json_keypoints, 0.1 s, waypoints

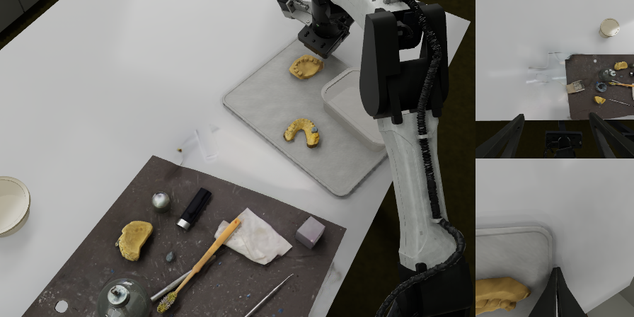R 359 -639 13, 2 -32 -95, -19 -93 31, 1. L 271 271 314, 47 2 -88, 4 -100 0, 94. Camera 119 76 776, 28 -44 -85, -84 -53 0
{"right": {"points": [357.0, -600.8, 126.5, 361.1, -629.8, 9.7, 357.3, -649.1, 16.2]}, "left": {"points": [213.8, 268.7, 419.3, 272.5, 213.6, 313.6, 268.5, 327.5, 313.5]}}

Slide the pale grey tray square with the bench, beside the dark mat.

{"right": {"points": [368.9, -576.7, 122.6, 369.7, -595.5, 3.6, 368.3, -616.2, 8.8]}, "left": {"points": [213.7, 268.6, 419.4, 272.4, 213.5, 313.7, 268.4, 327.5, 313.7]}}
